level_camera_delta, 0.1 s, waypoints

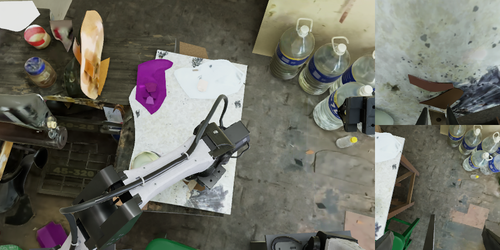R 345 585 241, -1 88 48, 100 -1 4, 92. L 19 859 167, -11 99 -7, 75 4 -66, 17. Camera 915, -1 94 34, 100 1 0

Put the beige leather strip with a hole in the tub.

R500500500 L501449511507500493497
